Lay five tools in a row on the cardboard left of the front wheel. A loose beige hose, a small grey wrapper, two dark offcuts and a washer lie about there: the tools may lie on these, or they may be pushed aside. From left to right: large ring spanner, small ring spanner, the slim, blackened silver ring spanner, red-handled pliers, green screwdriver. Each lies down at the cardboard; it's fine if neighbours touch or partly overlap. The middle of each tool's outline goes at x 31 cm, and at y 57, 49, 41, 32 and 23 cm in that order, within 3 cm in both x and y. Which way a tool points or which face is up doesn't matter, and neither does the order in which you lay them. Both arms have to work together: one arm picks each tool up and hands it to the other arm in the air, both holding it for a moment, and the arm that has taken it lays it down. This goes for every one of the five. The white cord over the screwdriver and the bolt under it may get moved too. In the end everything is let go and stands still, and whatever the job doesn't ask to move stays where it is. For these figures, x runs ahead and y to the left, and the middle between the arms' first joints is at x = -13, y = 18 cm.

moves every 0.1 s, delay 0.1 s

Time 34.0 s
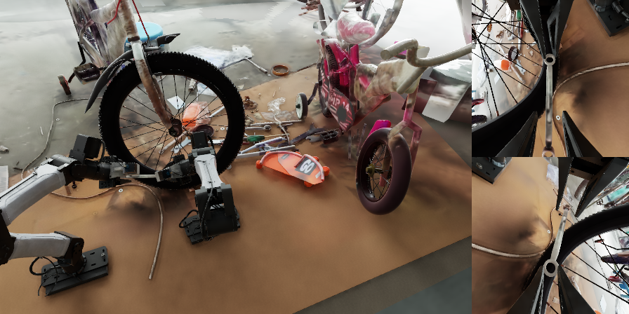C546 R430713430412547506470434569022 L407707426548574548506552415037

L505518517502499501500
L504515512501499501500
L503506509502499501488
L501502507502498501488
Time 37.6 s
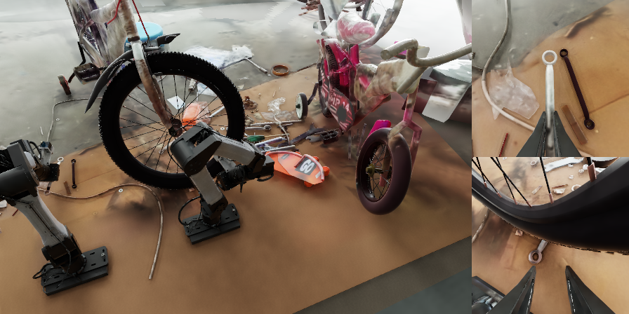C546 R484733441448575541574516565045 L318737450485583554599509514012

R485505487493501507500 L475518515504481495490
R485504487493500507500 L483515511503486496490
R485504487493500507500 L487508510503490498490
R485504487493500507500 L490507508502493499490
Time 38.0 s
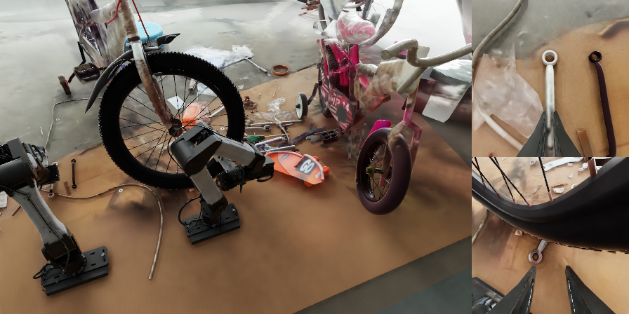C546 R483733441448575541575517564045 L312745453482584551595501532012

R486503488494500506500 L493508505501496499490
R489501491495500505500 L496507503
R493500494497500503500 L497507501
R496499497 L497507501
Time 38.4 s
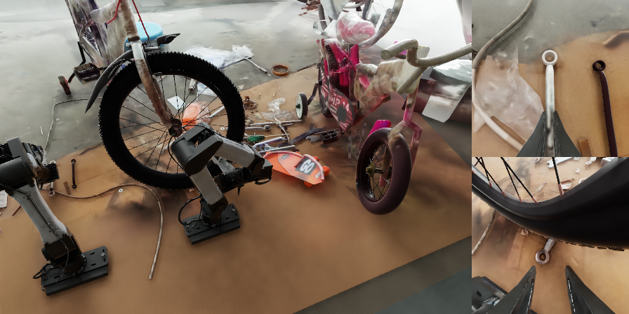C546 R481734439445574537574523563045 L311745455481583552593499536012

R498499499 L497507501
L497507501
L498507500
L498507500
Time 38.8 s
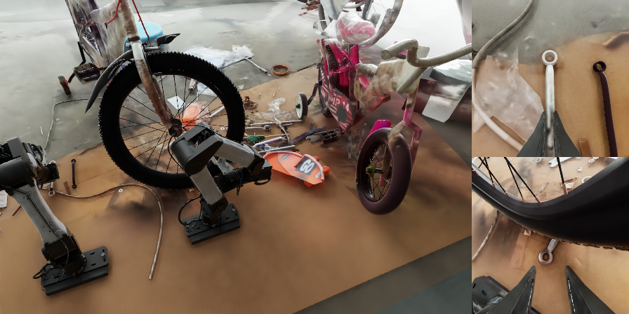C546 R480734438443574536574525563045 L311745455480583552593499537012

L498507500
R502506503502499496500 L499503499
R503511505503498493500 L501499498498500500490
R499517506504495489500 L500499499
R497519507505491487500 L500499500
R494519506505493490500 L499499499499500500514
R494518506504497493500 L499499499499500500507
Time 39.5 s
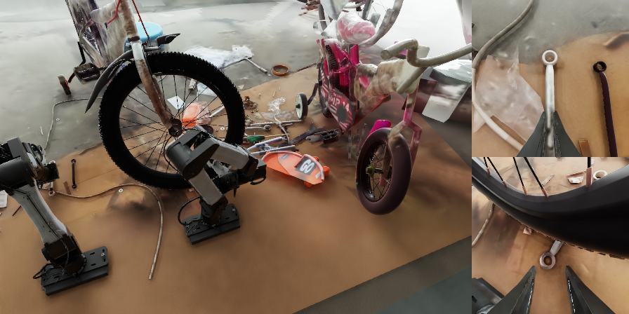C546 R476738437446577534571520568045 L311745455480583552593499537012

R495515504502499496500 L499499499499500500514
R497511504502499497500 L500499499498500500505
R501506505502500498500 L500500499498500500505
R503503505503500498500
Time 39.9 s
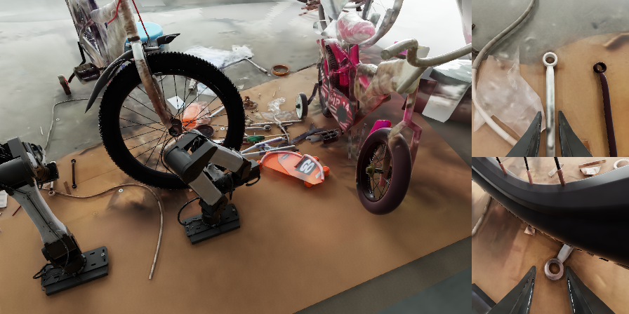C546 R472742436446578532569519570045 L311745455480583552593499537026

R503502505503500498500
R503502505503499498500
R503501505503500498485
R504501506503500498485
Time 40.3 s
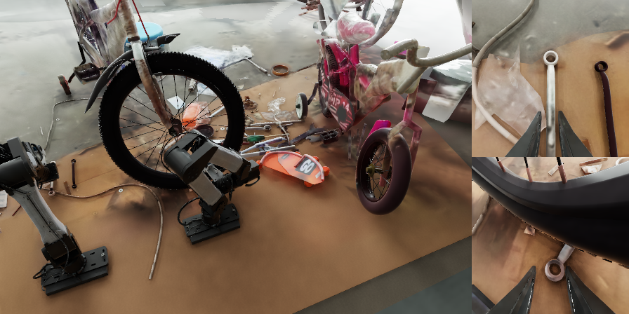C546 R472743436446578532569520570043 L311745454480584550593499538026

R504501506503500498461
R503501505502499498469
R502501504502499499473
R502501503502500499473
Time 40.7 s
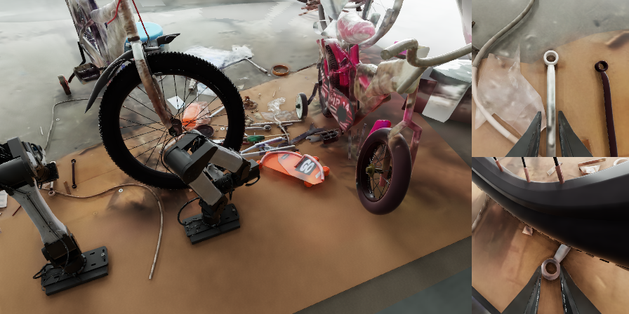C546 R473743437447578532569518570028 L311745454480584550593499538026

R503501503502500499473
R502501503
R502501503
R502501503
R502501503
R502501502
R502501502
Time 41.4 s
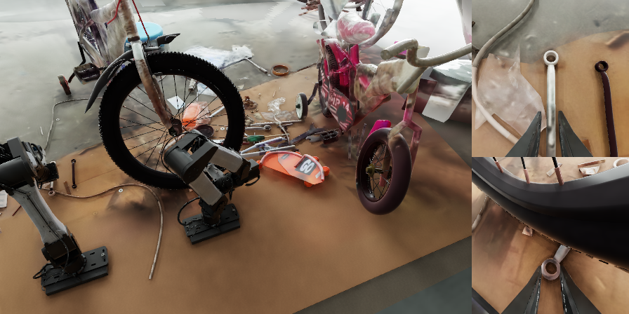C546 R472743437446578533569518570028 L311745454480584550593499538026

R509499502502496495490
R515498503502493492490
R522496506504491489490
R528495508505489486490
R530492509506490485490
R529491509506489486490
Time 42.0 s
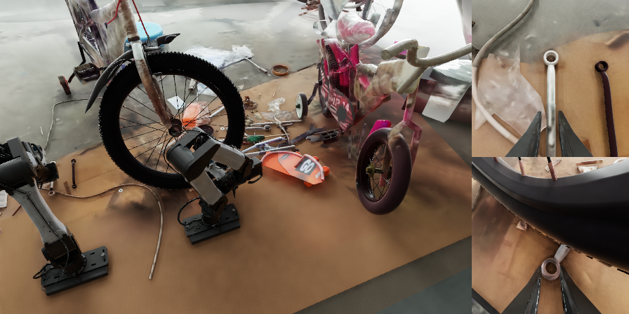C546 R477743439451581532566511575028 L311745454480584550593499538026

R527489508506490487490
R526487508505490489490
R526484509505491489490
R526482509505491489490
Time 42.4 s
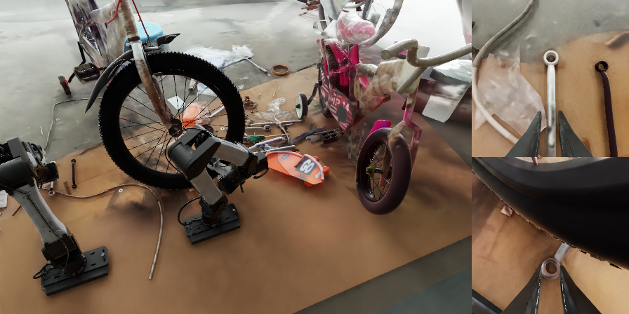C546 R486741442459585533560498580028 L311745454480584550593499538026

R526479507504492489490
R526478504503493489490
R529475501500493487490
R531474499498494486490
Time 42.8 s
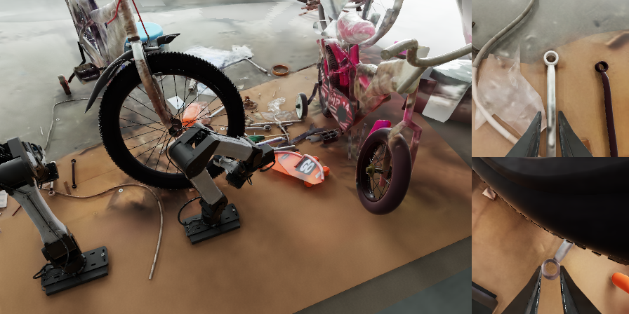C546 R495736445469588535554486583028 L311745455480584550593499538026

R539470493492496481490
R545467487487498477490
R546458475480498472490
R544450466475499468490
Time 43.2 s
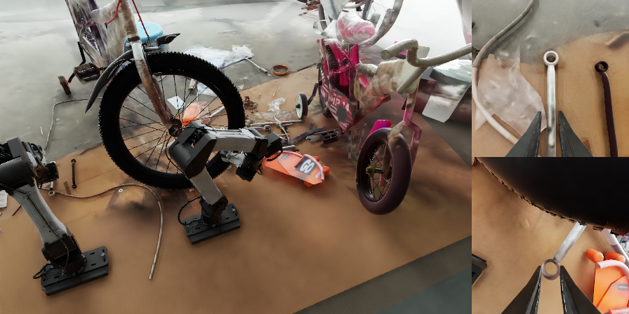C546 R508728445487595529547480586028 L311745455480584550593499538026

R531445459473496467490
R519444456472494468490
R506448449468491470490
R500450444465490470490
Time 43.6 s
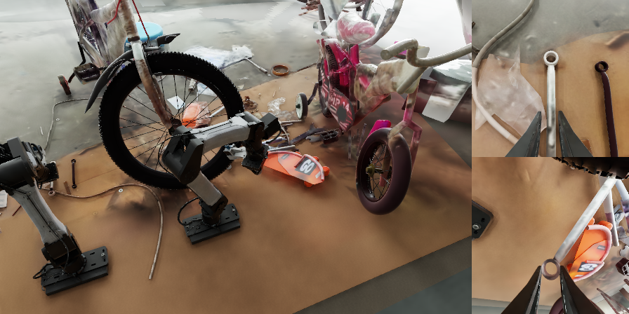C546 R518714438518598509537484591028 L311745455480584550593499538026

R489456444465484473490
R481460445466479476490
R473471456474473484490
R468481466479469491490
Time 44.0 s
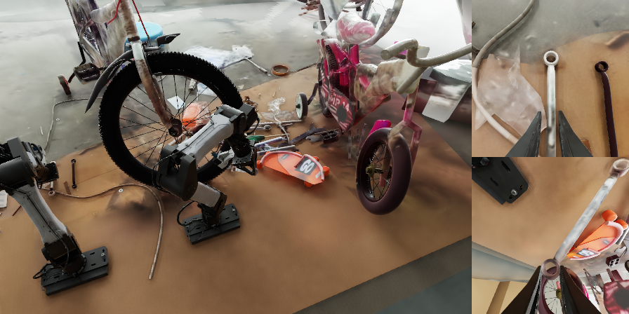C546 R512704427542591491514503599028 L311745455480584550593499538026

R465494480486468499490
R464504489490468504490
R464509495494472509490
R463511499497475512490
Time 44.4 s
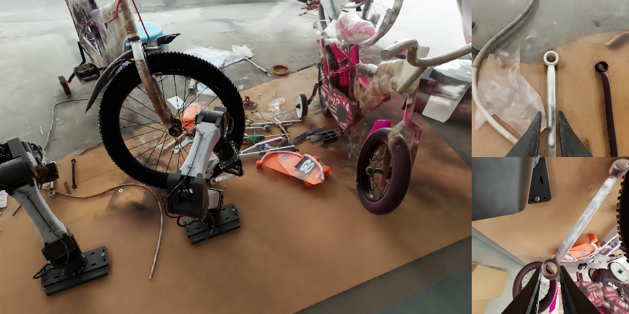C546 R500702425545590500477511597028 L311745455480584550593499538026

R459510501498477516490 L504501493497500498500
R455510501498478520490 L508502486493499496500
R441508499498483528490 L514493474487496493500
R428505498498487535490 L520483463482492489500
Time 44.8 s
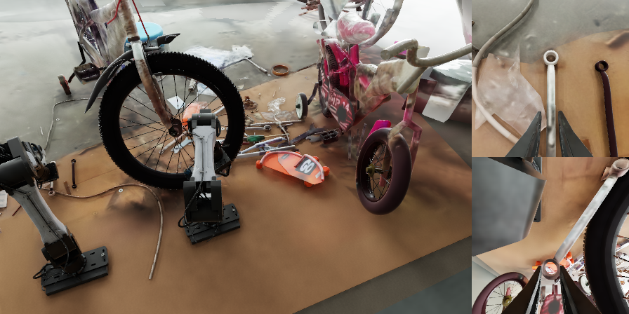C546 R486706427527596510451505587028 L311745454481585549593499538026

R415501496496498538490 L532467455479484484500
R407497495494510538490 L542452456479478481500
R404496494490517533490 L556444462479473480513
R404496494487523529490 L566446463478471479513
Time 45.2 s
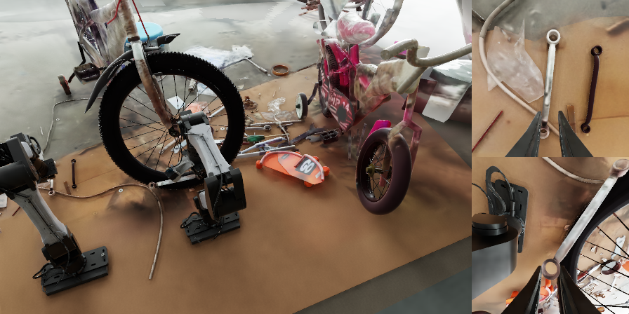C546 R462708426494600506441492580028 L317735447486594532587496549029

R401499493483528525490 L574454461476469478510
R396501494481531523490 L576459458475467477500
R393503493479532521490 L574466460476469479500
R391503494478533520490 L571472464477470481500
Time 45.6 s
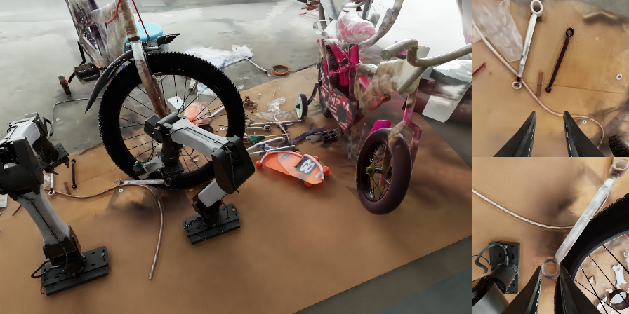C546 R434712422478597490456499590028 L337720444499599515572491569041

R397499495479531518490 L563482468479475484500
R402494497481529517490 L555490473481479486500
R415488499485524516490 L541497476483484489500
R425485500488520515490 L531501480485488492500
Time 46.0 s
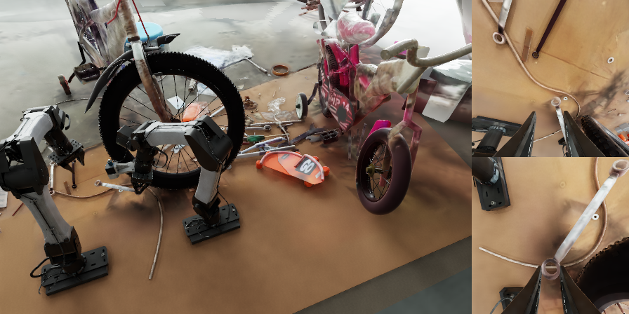C546 R408720419468592477482518597028 L355715440510600502557493582041

R444485500492515512490 L519501484489492495500
R457486500494510509490 L511499487492495496500
R471485501497506508490 L506497488494496497500
R478483503499503508490 L505497488495497497500
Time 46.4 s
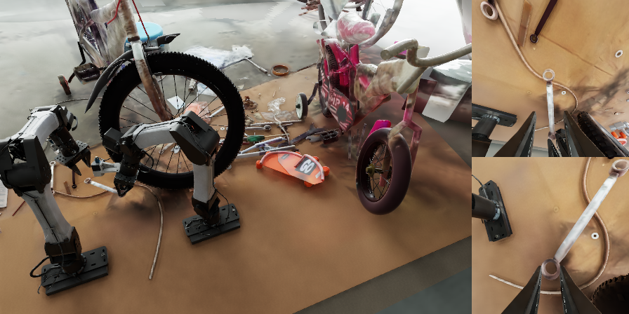C546 R396722417461589474495526596028 L360715439513599496552496585041

R482483503501501508490 L505498488495498497500
R483483503501500508490 L506498488495498498500
R484483503501500508490 L505498488495498498500
R484483503501500508490 L504498489495498498500
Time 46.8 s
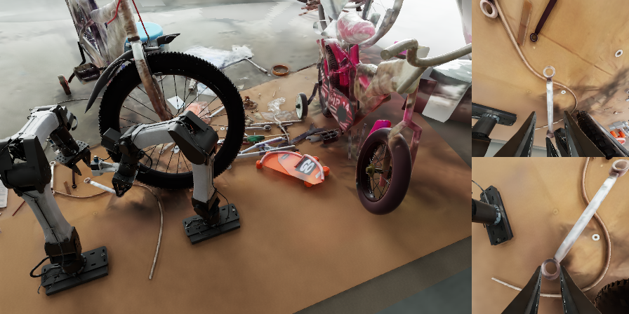C546 R394722417460588474497528596028 L360715438514599495552497586041

R486485503502500507490 L503499491496499498500
R490489502502500505490 L502499495
R496494501 L501499498
R499497500
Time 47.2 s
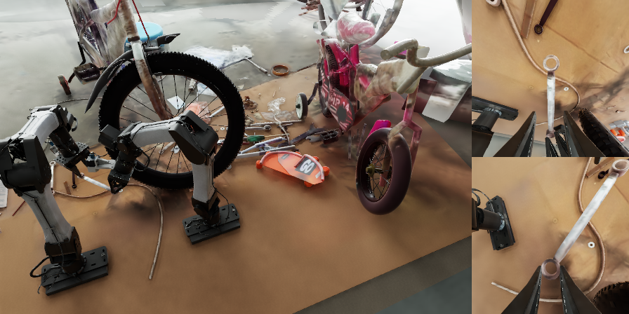C546 R391718418455586475496526596028 L361715436516598492550499586041

R501498500
hold
hold
hold
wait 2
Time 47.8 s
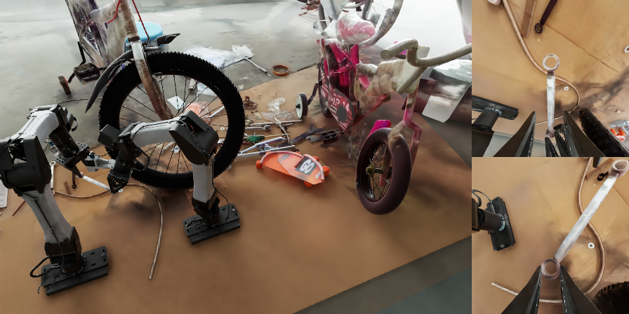C546 R390718418455586475496526596028 L361715436516598491550499586041

hold
hold
R501502501
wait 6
L499509506503500501500
L498517511506500502500
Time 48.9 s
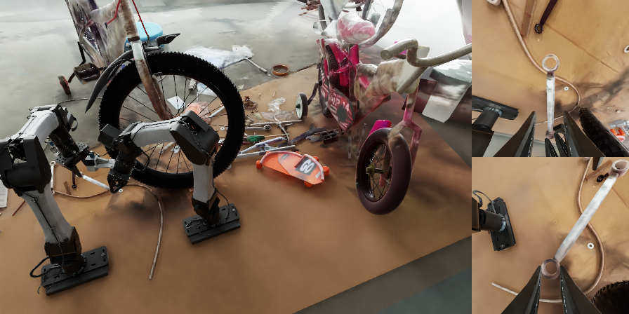C546 R390717418454585475496526597028 L361715436516598492550499586041

L500526508504500502500
L502531501501500501500
L503526497499500501500
L504521494498499500500
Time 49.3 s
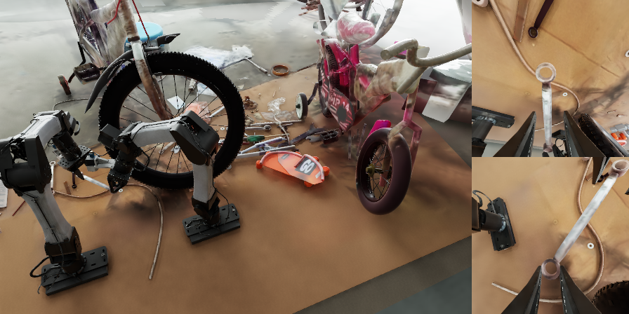C546 R390717418454585475496526597028 L361721437515599494551497586041

L503514495498499500487
L502509495498499500487
L501506496498499501476
L501505495498500501483
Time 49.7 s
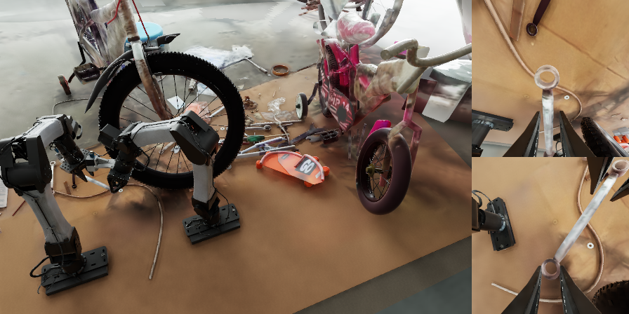C546 R390717418454585475496526597028 L361724437515599494551497586025

L502505495498500500479
L502505495498500500486
L502504495498500500487
L501503496498500500487
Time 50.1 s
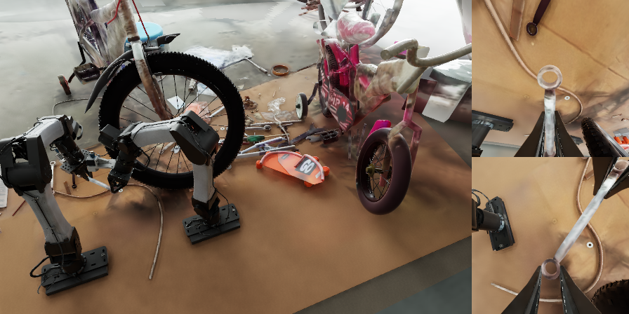C546 R391718418455586476496525597028 L362725437515599494551498586015

L501502496
R498499500 L501501497
R498498500499499501519 L500501497
R497498500500499501519 L500500498
